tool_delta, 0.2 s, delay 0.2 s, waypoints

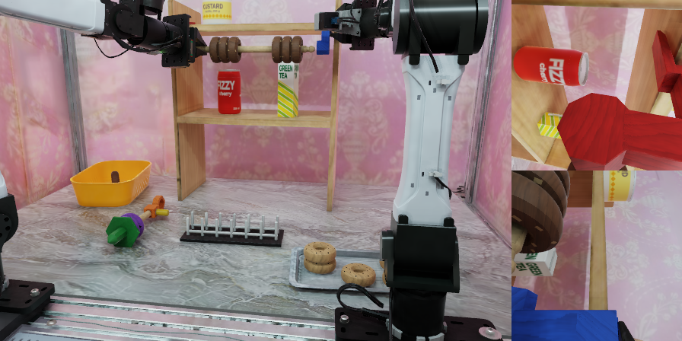R 160 -66 969, -65 0 76, 0 -100 0, 29. L -120 -19 987, 50 17 85, 4 -98 17, 13. Camera 358, 0 25 97, 100 0 0

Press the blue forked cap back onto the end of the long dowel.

R505501496501501501489 L500502500500500500487
